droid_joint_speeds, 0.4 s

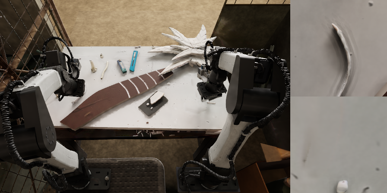R joints -8 106 68 -51 0 -21, 320 -267 23, 1 0 -100, 21 -98 0, 28. L joints 13 87 52 -30 5 16, 338 284 61, 44 1 -90, -6 -100 -4, 26. Camera -117 -8 705, 55 1 -84, 0 -100 -1

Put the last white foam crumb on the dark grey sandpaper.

[0.00, 0.11, 0.02, 0.03, 0.00, 0.00, 0.70, 0.00, 0.00, 0.00, 0.00, 0.00, 0.00, 0.73]
